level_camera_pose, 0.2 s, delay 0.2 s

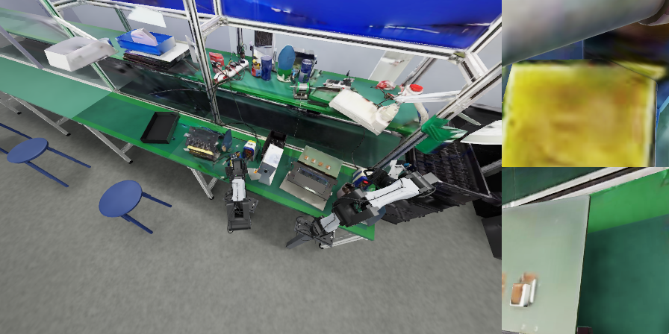R 580 680 381, -7 64 76, 77 52 -37, 60. L -112 916 581, -19 65 74, 97 0 25, 95. Camera 956, -1 84 54, 100 1 0
R645670345493564576577552463060 L472729395481565574597500525095

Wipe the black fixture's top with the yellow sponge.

L471729400480561577597501524095
